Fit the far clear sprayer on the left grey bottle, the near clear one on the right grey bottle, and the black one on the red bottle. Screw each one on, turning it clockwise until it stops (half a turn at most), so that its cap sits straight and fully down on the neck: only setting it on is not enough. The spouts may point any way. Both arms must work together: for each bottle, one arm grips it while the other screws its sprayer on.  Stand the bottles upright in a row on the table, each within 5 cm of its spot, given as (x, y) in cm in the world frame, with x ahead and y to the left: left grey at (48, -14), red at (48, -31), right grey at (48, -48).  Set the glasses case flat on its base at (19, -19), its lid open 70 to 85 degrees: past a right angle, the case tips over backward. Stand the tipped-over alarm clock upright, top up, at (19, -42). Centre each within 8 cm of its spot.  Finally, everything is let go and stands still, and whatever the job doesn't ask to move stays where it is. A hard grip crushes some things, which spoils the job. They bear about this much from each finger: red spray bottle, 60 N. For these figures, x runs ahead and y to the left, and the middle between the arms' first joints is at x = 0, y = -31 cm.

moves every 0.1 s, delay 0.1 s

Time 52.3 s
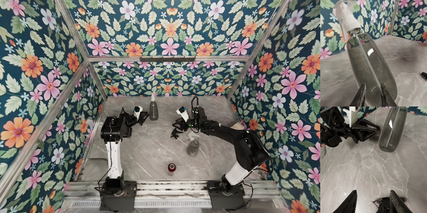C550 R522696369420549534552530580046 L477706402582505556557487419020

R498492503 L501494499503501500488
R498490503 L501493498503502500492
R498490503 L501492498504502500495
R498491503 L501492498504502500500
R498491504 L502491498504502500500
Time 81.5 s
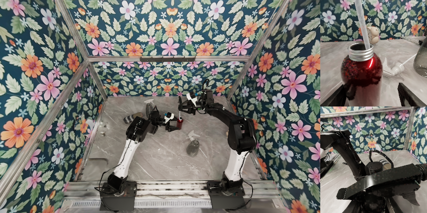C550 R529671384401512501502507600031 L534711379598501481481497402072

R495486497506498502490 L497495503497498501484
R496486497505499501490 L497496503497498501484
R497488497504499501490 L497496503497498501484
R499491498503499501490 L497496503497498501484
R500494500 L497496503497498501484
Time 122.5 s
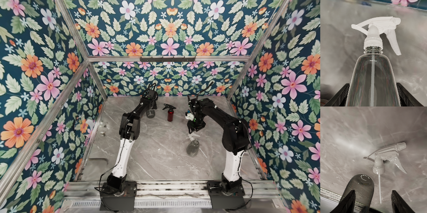C550 R553705358490598482591516539051 L478719429495584553598495517067

L497518493495500502488
L497518494495500502488
L497518494495500502494
L497518494495500502494
L497509488495500502494
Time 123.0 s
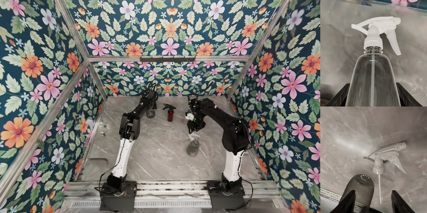C550 R553705358490598482591516539051 L478719429495584553598495517065

L497500482495500502504
L497491472495502502500
L497483463495503502500
L499483454496508502500
L502484451498513501500
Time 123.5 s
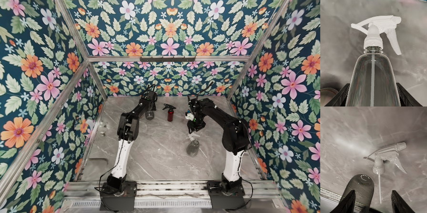C550 R553705358490598482591516539051 L476718423494586550598497517065

L506485456500516500500
L510487459502518499500
L512489461503520498500
L512489463503519498500
L512489461503520498500
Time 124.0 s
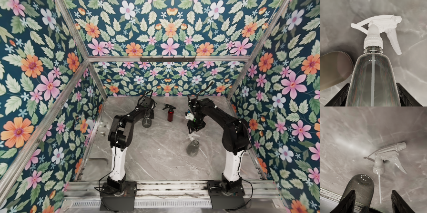C550 R553705358490598482591516539051 L474718404501588547600498502065

L513489460504521498500
L512489461504521498500
L512490460504521499500
L512492461504521498500
L511493465504518498500
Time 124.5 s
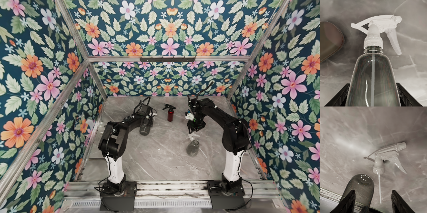C550 R553705358490598482591516539051 L475718387511588546598497481065

L510498471504515498500
L510504476504511499500
L509508480503508499500
L507511481502506499500
L505514481500505500500
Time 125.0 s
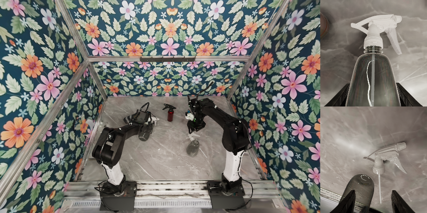C550 R553705358490598482591516539051 L476719378518586547595497470065

L504517479499505500500
L503516479497504500500
L503516480495503501500
L502516480494503501527
L502515480493503501527
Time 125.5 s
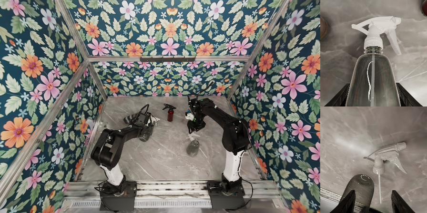C550 R553705358490598482591516539051 L477719377520583552595497468070

L501509481486502504517
L500505480479502506500
L501499482473502508500
L500493483472502509500
L498492479470502509500
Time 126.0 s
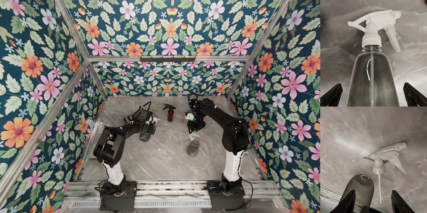C550 R553705358490598482591516539051 L478717377516591539594498467091

L495495474468501510500
L494496471466501511500
L493495470466501511500
L493493469466501511500
L492490467466501511500
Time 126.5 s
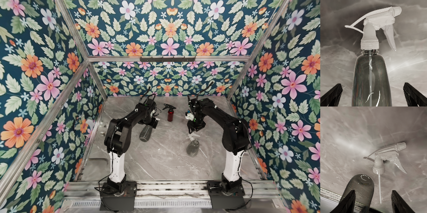C550 R553705358490598482591516539051 L480712379506599512595498468091

L492493468473501509500
L492497468479501506500
L492499469485501504500
L495500477489501503500
L498500484493501502500
